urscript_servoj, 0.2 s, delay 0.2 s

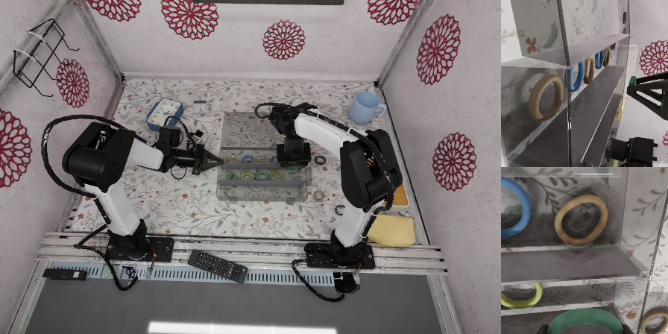R joints 30 102 74 -67 5 29, 270 -167 74, 0 -12 -99, 1 -99 12, 40. L joints -13 106 35 25 62 -47, 292 81 54, 11 -94 -33, 3 -33 95, 0. Camera -178 -43 831, 50 2 -86, 3 -100 0
servoj([0.5154, 1.7742, 1.2925, -1.1657, 0.0893, 0.5147]) # right
rq_move(146) # right
servoj([-0.2297, 1.8479, 0.6173, 0.4311, 1.0878, -0.8218]) # left
rq_move(255) # left

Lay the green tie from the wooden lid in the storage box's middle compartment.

servoj([0.5024, 1.8303, 1.1646, -0.9864, 0.0868, 0.5003]) # right
rq_move(173) # right
servoj([-0.2286, 1.8516, 0.6112, 0.4043, 1.0588, -0.8120]) # left
